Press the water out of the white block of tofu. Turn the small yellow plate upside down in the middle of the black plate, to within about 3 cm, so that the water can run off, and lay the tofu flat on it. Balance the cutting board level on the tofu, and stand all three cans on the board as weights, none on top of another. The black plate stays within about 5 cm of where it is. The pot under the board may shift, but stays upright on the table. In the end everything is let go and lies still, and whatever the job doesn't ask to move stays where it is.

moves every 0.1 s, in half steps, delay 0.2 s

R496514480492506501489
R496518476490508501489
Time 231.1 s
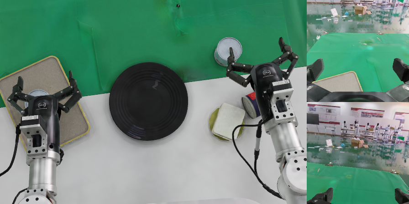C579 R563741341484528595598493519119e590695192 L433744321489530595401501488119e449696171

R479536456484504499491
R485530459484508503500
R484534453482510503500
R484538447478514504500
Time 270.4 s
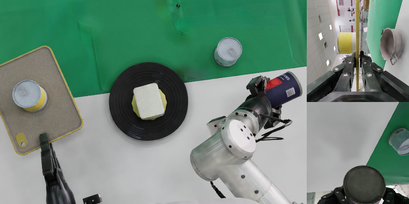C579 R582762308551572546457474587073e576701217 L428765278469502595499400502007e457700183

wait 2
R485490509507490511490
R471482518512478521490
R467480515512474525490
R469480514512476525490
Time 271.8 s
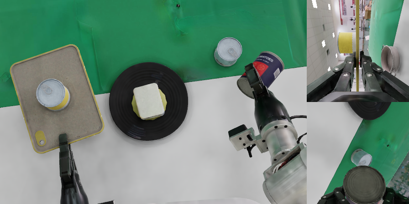C579 R566752318496570572447438557073e613683205 L443762278480499598501400499007e458700181

R492500497497516532490 L557500494500518500494
R500504496490548553490 L565502495500520500494
R498502498490544549490e504496506 L560502497498518500494
R496502498490544551490e509490511 L560506497498518500494e496498494
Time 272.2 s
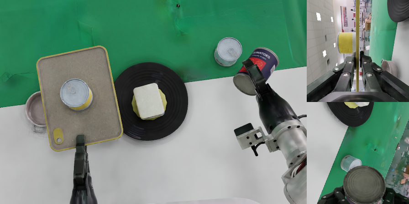C579 R564750319487567573470427561073e620676206 L457762277496499600500400499007e458700180

R498498500489550557490 L567510495498520500494
R496500498492542548490 L554512498496514500494
R496500500492544548490 L556512498496516500494
R494502498489552559490e503498508 L567516495496518502494
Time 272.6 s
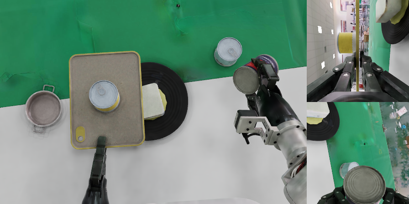C579 R564750319487567573520429568073e621676206 L470763277508501600500400501007e458700181

R496500498490542549490e509490513 L558516497496516502494
R496498500493536540490 L550516500496514500494
R496498500493536542490 L546516500496512500494
R496500498493532538490e507492511 L540514499496510502494
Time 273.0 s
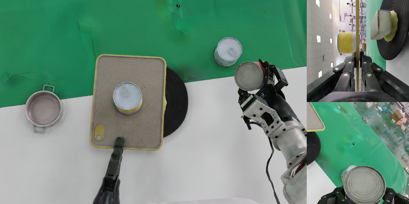C579 R564750319487567573565450557073e620676206 L482766276520503598501400503007e457700181

R498500498494524526490 L534512499496508502494e494498496
R496500500496518522490 L526508498496506500494
R492500499499510514490 L514506497
R496502498497516518490 L506508496
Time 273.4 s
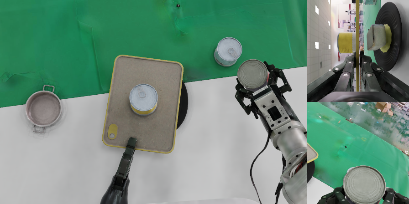C579 R564750319487567573585469543073e620676207 L489768277526506596502400506007e457700182

R498504496494524528490e507492511 L504514498496502502494
R498500498494526530490e509490513 L508516501e498500500
R496498500494522526490 L506514498496502500494e504500502
R494500500496524528490 L508516501
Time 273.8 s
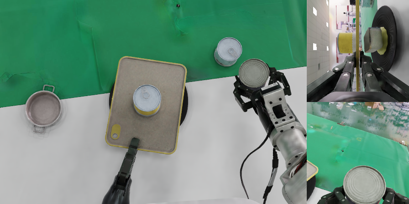C579 R564750319487567573594485530073e620676207 L489770276527508596502400508007e457700182

R496500500496520524490 L502512502496498502494
R496502498497510512490e504496504 L500506502e493498491
hold
L504502496
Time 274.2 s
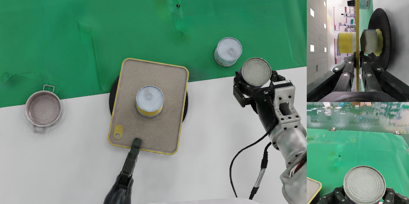C579 R563750319487567573598499518073e620676207 L490772277527510596503401510007e458700183

L504502498
hold
hold
hold
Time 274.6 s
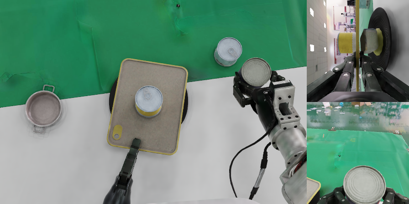C579 R563750319487567573598499518073e621675208 L490773276528511595503401510007e457700183

hold
L500504502
L502508502
L500508504498502500514
L500508504498502502508e490498495
L498512498496500502515
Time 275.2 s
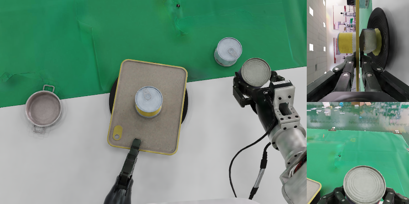C579 R563750319487567573598500518073e621675208 L491773277528511596503401510008e459701184

L496522496492500501509
L496520496494500502519
L494520496496500504514
L496520496494500504523
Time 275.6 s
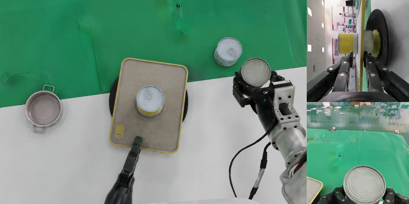C579 R563750319487567573598500518073e621675208 L491775277528513595503401513026e457700183

L496516498496500502517
L488510475496500502517e496498494
L484514455496500502509
L481510430496500502505e492494471
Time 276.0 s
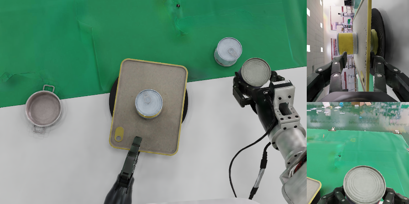C579 R563750319487567573598500518073e621675208 L490776277527514595504401514050e457700182

L480510424
L486510447
L462484469
L436454475
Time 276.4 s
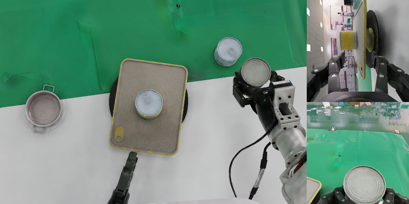C579 R563750319487567573598500518073e621675208 L487776265527515595504401514055e452697175

L413434481496502500535
L414430497498502498535
L411430513500500500525
L415436515498500502508
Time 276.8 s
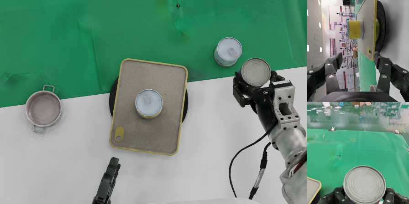C579 R563750319487567573598500518073e621675208 L472763264528515595504401514082e435688165

L449464508
L486494499
L498512494
L496512494
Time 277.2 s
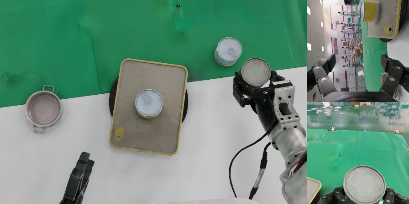C579 R563750319487567573598500518073e621675208 L461753266527515595504401514089e423679162

L496512494
L498510496
L498510496
L498506496
hold
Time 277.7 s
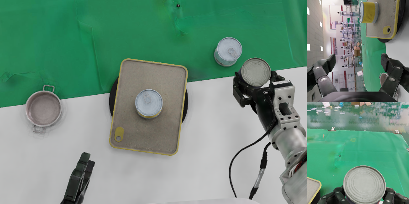C579 R563750319487567573598500518073e621675208 L461754266527516595504401515089e423679162

hold
hold
R472502504500498500490
R441504507500494500490
R425504510500492502490e471530536
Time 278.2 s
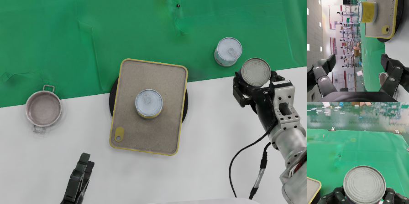C579 R561751319487567573598499518073e619677209 L461755266527516595505401515089e423679162

R459504509e489510533
R459504511502496498490
R445508510500494498490
R423506508500492502490
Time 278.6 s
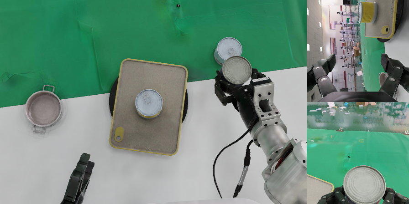C579 R550751321484567573598499522073e614682214 L461755266527516595505401515089e423679162

R457502509
R459504507500496498490e480512530
R445508510500494498490e469516538
R423504512500492500490
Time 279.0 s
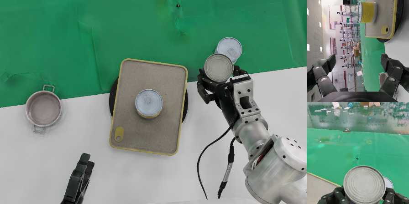C579 R539753322481567572597500525073e607687219 L461755266527516595505401515089e423679162

R457504509
R457504509500496500490
R445508510500494498490
R425504510502492500490
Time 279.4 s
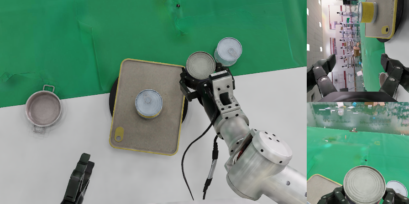C579 R528753324479567571596500529073e601691224 L461755266527516595505401515089e423679162

R457502507
R457506505500496500490
R443508510500494498490
R425504512500492500490
